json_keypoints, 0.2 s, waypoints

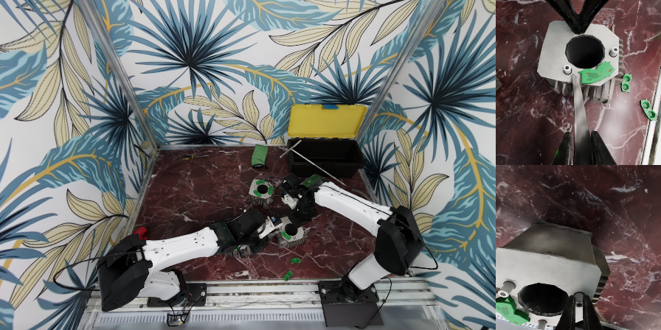R 221 -143 107, -5 -2 -100, 47 -89 -1, 7. L 168 -16 119, 25 -62 -74, -92 -39 2, 17. Camera -102 69 880, 62 -2 -78, -2 -100 1
{"right": {"points": [226.9, -141.2, 227.3, 214.9, -131.3, 107.5, 227.5, -155.4, 107.3]}, "left": {"points": [138.1, 58.8, 207.7, 150.7, -23.3, 119.1, 184.8, -8.7, 118.2]}}

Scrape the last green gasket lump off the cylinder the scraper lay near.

{"right": {"points": [230.1, -139.5, 224.2, 221.7, -133.0, 104.2, 231.2, -150.6, 104.3]}, "left": {"points": [123.3, 51.4, 207.6, 138.8, -28.5, 118.8, 157.6, -21.7, 118.3]}}
